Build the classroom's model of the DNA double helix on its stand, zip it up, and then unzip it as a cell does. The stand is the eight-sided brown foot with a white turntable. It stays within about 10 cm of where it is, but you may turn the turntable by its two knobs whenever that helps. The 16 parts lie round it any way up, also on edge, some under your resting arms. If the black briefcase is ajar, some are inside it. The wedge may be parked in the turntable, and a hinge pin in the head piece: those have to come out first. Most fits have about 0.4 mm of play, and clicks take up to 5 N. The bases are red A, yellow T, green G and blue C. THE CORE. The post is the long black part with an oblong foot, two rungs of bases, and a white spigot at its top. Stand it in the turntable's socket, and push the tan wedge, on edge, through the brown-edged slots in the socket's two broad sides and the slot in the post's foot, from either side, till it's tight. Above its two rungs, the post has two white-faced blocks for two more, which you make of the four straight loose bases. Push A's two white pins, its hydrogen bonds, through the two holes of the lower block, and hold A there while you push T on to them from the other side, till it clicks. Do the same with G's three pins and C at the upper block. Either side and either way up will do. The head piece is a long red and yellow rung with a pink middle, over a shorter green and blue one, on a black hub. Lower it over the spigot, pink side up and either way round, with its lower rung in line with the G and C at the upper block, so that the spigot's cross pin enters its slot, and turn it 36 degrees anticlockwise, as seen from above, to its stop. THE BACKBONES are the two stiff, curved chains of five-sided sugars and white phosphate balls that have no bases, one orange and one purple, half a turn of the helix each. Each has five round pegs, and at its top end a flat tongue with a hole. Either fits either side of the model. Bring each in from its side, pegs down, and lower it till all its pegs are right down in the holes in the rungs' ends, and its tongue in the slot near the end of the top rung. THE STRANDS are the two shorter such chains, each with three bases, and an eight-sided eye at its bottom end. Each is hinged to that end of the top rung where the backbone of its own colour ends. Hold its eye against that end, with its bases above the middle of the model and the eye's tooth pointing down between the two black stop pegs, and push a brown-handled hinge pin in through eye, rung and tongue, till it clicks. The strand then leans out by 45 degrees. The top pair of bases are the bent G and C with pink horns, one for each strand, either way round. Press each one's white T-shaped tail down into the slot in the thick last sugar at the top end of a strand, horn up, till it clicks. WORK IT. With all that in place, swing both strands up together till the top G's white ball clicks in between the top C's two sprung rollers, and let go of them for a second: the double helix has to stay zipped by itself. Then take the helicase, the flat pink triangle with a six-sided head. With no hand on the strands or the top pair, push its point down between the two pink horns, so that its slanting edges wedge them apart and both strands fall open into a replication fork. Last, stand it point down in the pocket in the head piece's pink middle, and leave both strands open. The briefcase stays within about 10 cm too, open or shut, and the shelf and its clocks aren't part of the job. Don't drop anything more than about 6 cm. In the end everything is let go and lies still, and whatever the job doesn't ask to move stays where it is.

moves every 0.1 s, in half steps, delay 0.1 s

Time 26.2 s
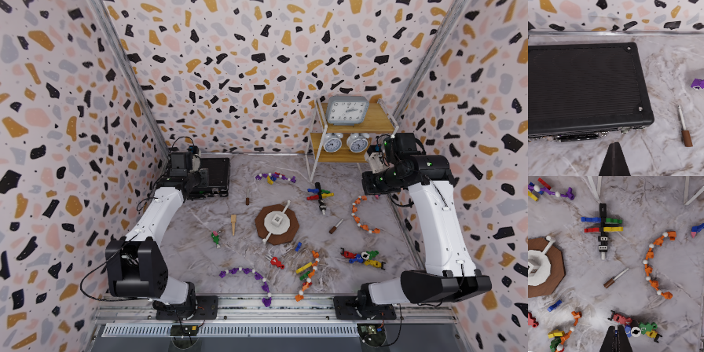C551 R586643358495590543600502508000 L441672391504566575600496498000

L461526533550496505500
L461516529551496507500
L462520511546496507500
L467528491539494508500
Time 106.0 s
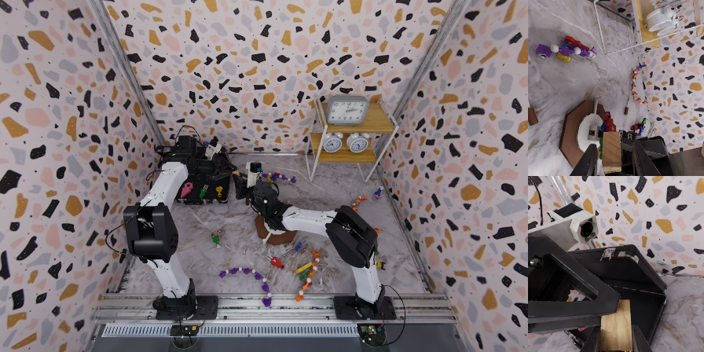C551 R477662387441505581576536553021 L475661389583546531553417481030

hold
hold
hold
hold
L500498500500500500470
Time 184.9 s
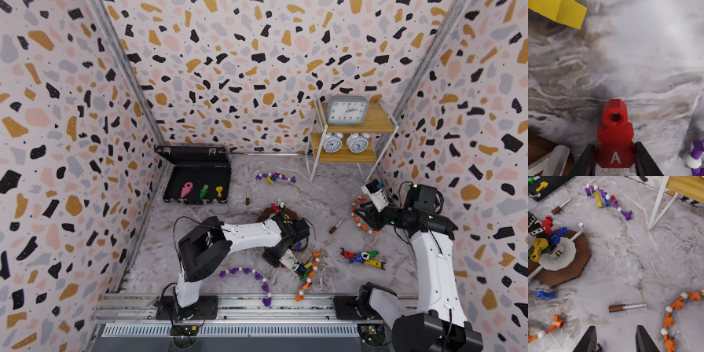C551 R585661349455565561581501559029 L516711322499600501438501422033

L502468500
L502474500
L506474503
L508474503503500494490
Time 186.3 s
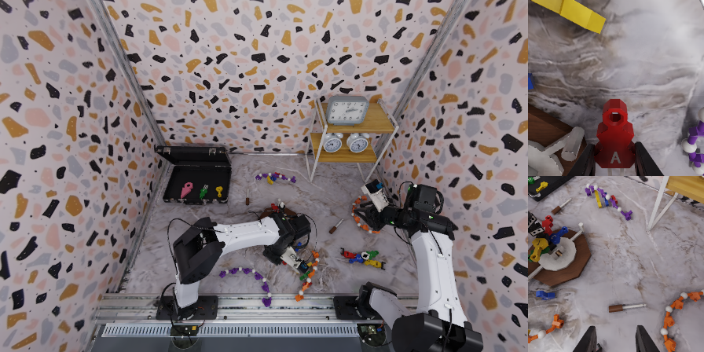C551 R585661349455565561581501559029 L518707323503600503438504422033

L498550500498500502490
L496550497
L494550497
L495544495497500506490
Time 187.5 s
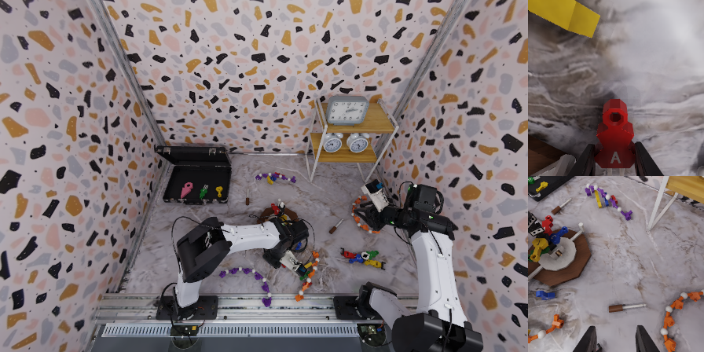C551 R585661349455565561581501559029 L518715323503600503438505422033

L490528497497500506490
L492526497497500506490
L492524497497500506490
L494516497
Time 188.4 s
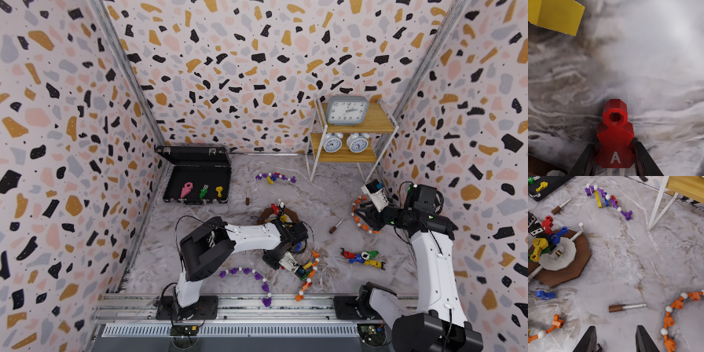C551 R585661349455565561581501559029 L517718322501600502438502422033

R472494498452542566500 L481458489495500507490
R470488500448544569500 L485444492495500507490
R467482503446542569500 L500432498500498500490
R465482503446542567500 L510424503503498494490
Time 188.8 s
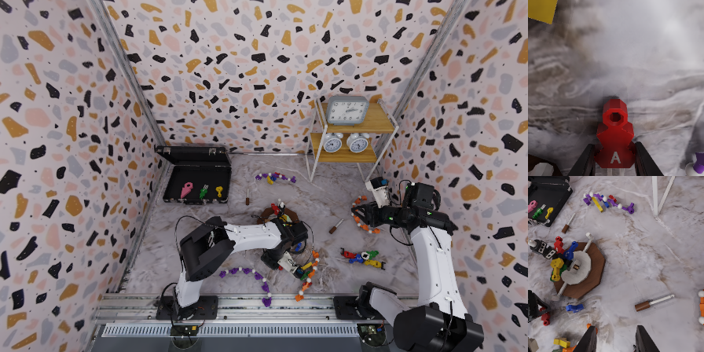C551 R583662350449565556586535538029 L514716321496600500438498422033

R465482503442542566500 L521434505504496486490
R465482501440542566500 L531442509507492481490
R465480503436542566500 L533452509507492481490
R465482503434542565500 L535454507507490479490
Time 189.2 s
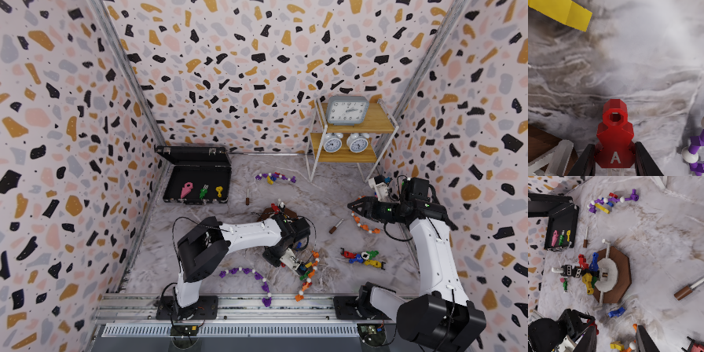C551 R578661351440563549572569501029 L517711322500600501439501421033

R465482501430542563500 L539452508507490479490
R465480501429542560500 L542450506507490477490
R467480503427542558500 L546450507505492477490
R467480503425542558500 L548448507506490475490
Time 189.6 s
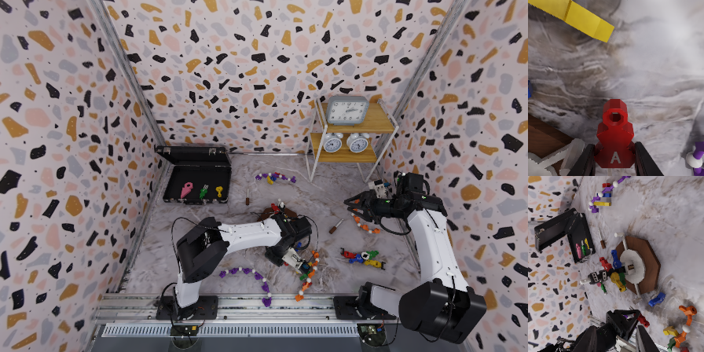C551 R574659352432560542547580462029 L520709322504600503441505419033

R467482503423540556500 L557444514507488469490
R469482502424540554500 L566440520507486465490
R471482504433532545500 L571434524508486461490
R475484504442528538500 L573430527508486459490
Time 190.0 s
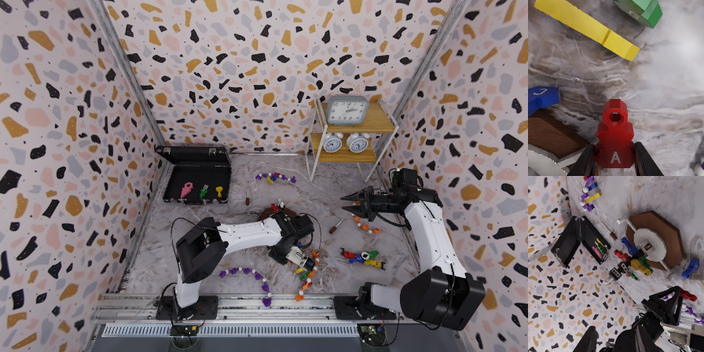C551 R571659353425556535517568428029 L526707324514599504445511417033

R479486505456520528500 L570430532508486457490
R483490504467514521500 L567428538508484457490
R486490502475510517500 L561428539510486461490
R488490502480506513500 L551430542509486465490
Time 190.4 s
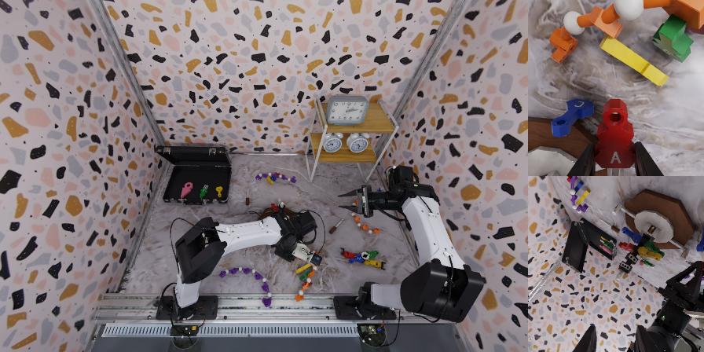C551 R569658354422554532504555417029 L532704326524597507450518415033

R490490501487504508500 L547432539509488467490
R492490499491502507500 L545432537507488467490
R492492497495500505500 L553424542507486463490
R492492497 L557418551508486457490
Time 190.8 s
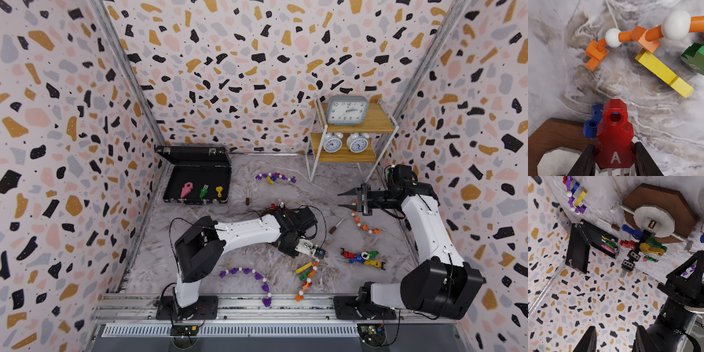C551 R569658355422554532500550414029 L536702330532594509455524414033

R492492497 L561412555509484455490
R494494497 L560410557511486455490
R496496499 L560402559511486453490
L560398561511486451490
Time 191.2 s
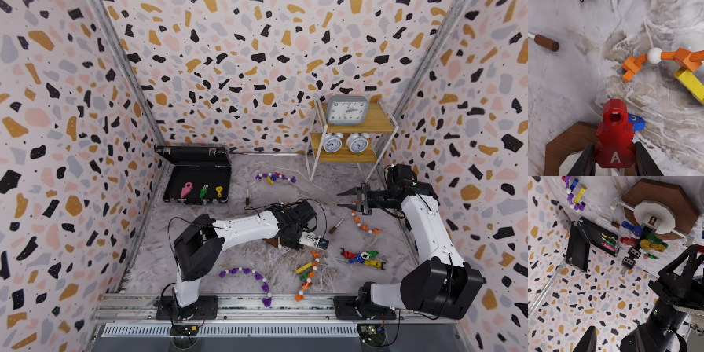C551 R568657355421553531499550413029 L543696336545588514465532412033

L562394563512486447490
L563386566512486445490
L565364582515484436490
L565344598518482430490
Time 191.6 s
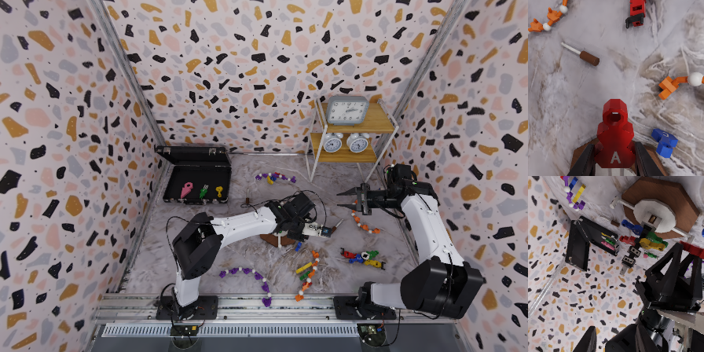C551 R568657355421552530499549413029 L548691343557580518475538411033

L551350596519484436490
L538360586518486444490
L527384565516490456490
L521398550513492464490
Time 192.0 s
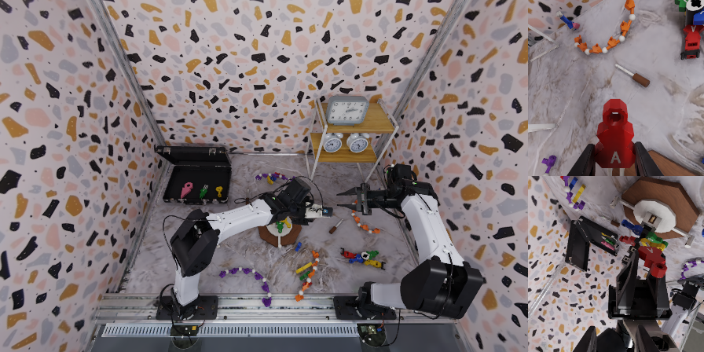C551 R568657355420552530499549413029 L553679355571565527491547412033

L517414535512494469490
L516422527510496475490
L513430520509498479490
L512436518509498481490
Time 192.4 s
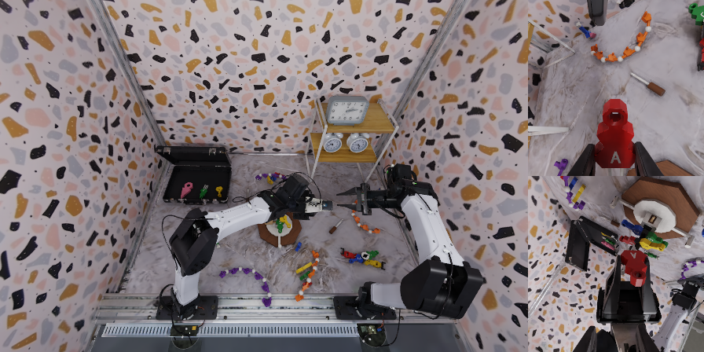C551 R568657355420552530499549413029 L554675359575559530496549413033

L510438518509496481490
L510438518509496483490
L508442515506496485490
L505454511506498489490
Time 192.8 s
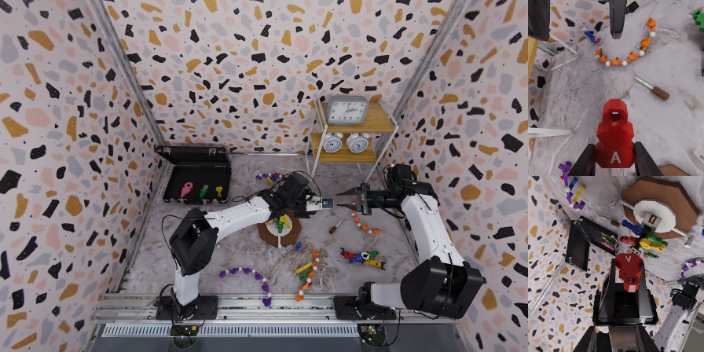C551 R568657355420552530499549413029 L555672360577556531498550414033

L501472504503500492490
L498486498
L499492496
L499496496
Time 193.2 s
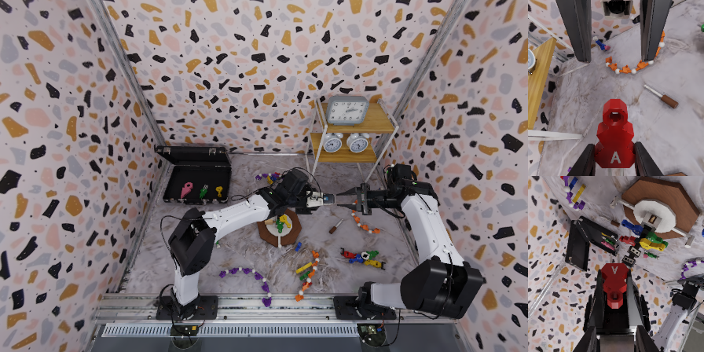C551 R568657355420552530499549413029 L556667361579552533501552415033

hold
L498504498
L498506498
L498504498
L498504498
L498506498
L498506498
L498506498
L498506498
R494504513502504498500 L498506498
R486506526507506497500 L498506498
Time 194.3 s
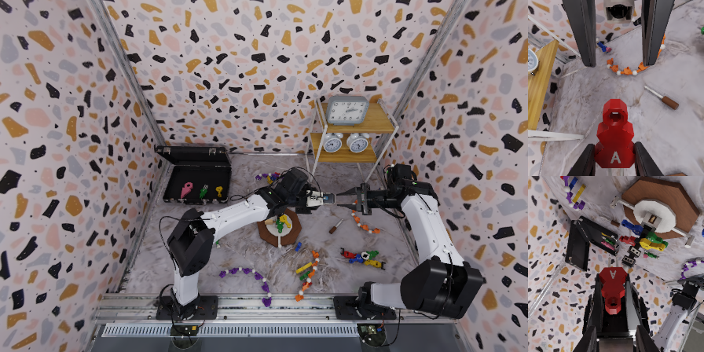C551 R567657355420552530499549413029 L555667361579552533501552415033

R488508527507506497500 L500506498
R487516518503506496500 L500504500
R488518510501506496500
R485520504
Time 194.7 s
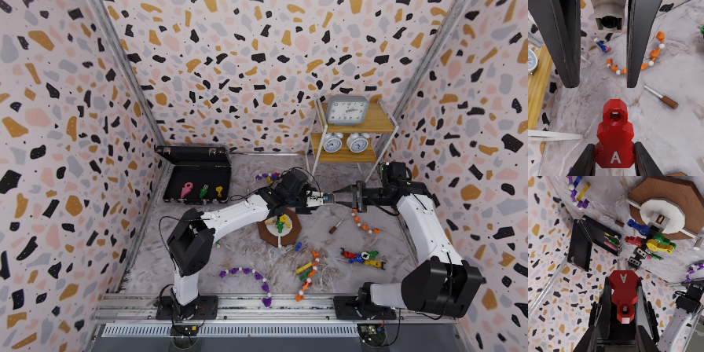C551 R564657358420552531499551414029 L555667361579552533501552415033

R488516502502502498500
R492512503
R492512501
R490514499501502496500
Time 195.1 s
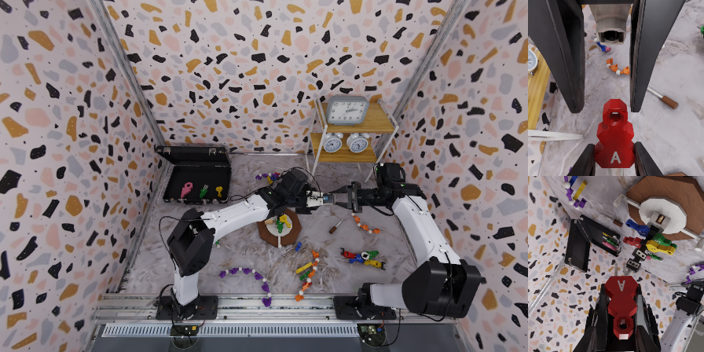C551 R561659358420552531500551414029 L555667361579552533501552415033

R490514497
R496510497
R502510498
R504508499
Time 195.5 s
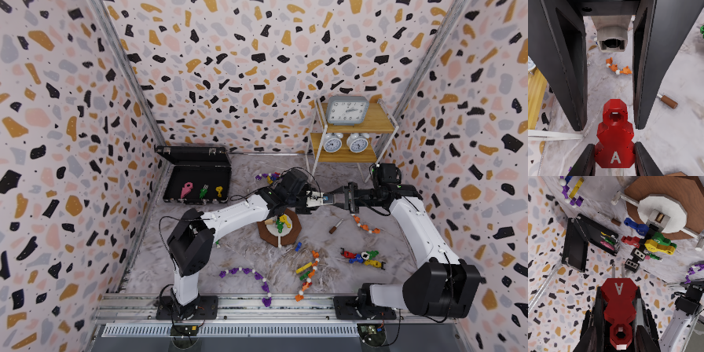C551 R559660358420552530501550413029 L555667361579552532501552415033

R505508497
R505508497
R505508497
R504506499
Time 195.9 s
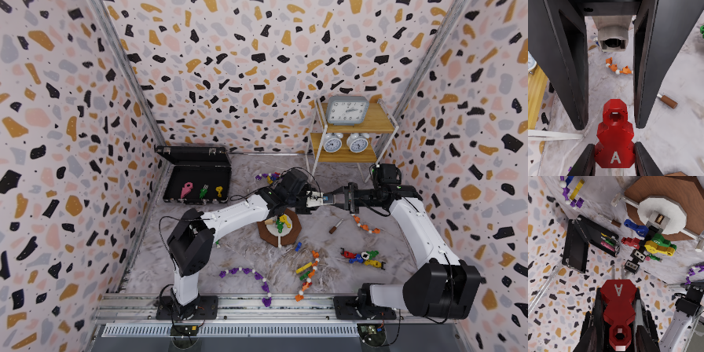C551 R560660358421553530500550414029 L555667361579552532501552414033

R502504500
hold
hold
hold
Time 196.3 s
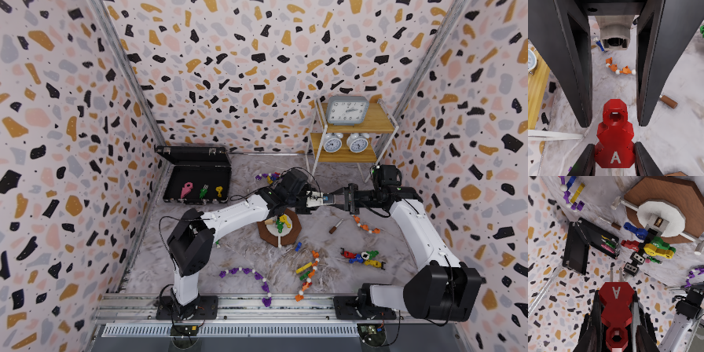C551 R560661358421553531500551414029 L555667361579552532501552415033

hold
R500498498500498502471
R500500498500498502471
R500498500500498502487
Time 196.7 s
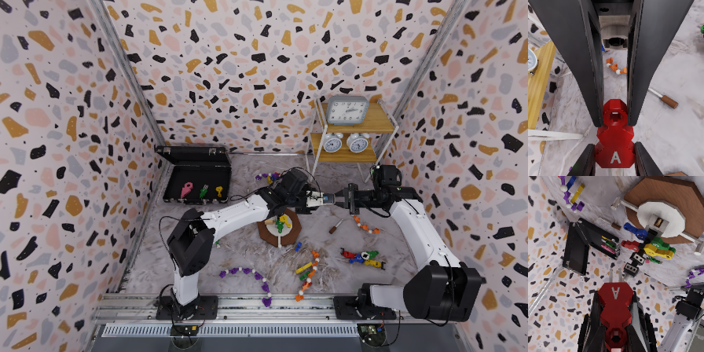C551 R560661358422553531500551414014 L555667361579552533501552415033

R500498500500498502486
R500498500500498502486
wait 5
R498496498
R498496498
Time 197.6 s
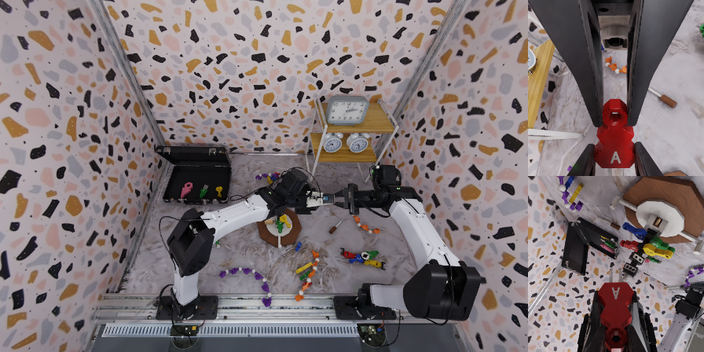C551 R560662358421553531500550413015 L555667361579552532501551414033

R498496500
R498496500
R498496500
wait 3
L502498500502500500516
L502498500502500500516
L502498500502500500515
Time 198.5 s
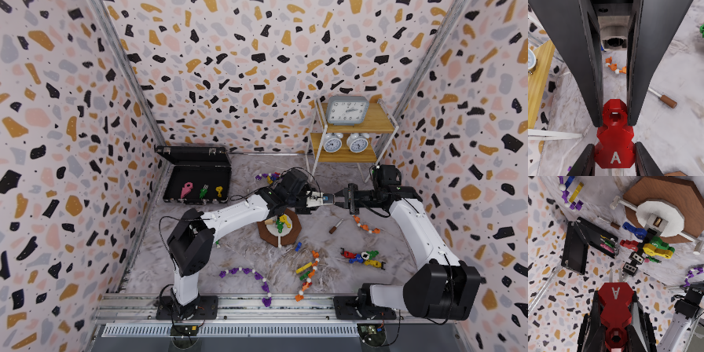C551 R560661358421553530501551414015 L555667361579552532501552415040

R503500505
R505502505501504496490
R505502505501504496490
R505504505501504496490 L486494496
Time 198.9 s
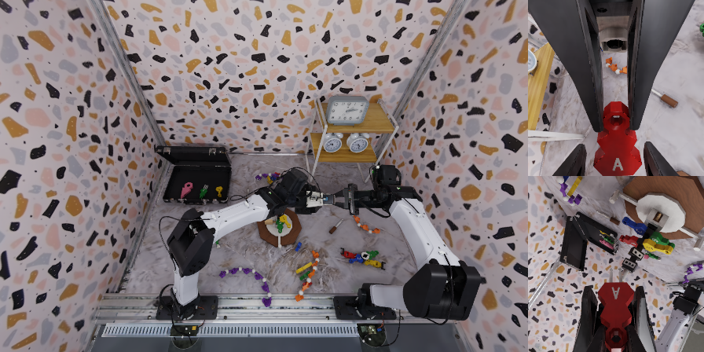C551 R559661357419552529501551414015 L555667361579552532500553415048

R505504505501504496490 L473488492496496499500
R503502505 L466482487498496498500
R503502505 L458476484
L450476481496494499500
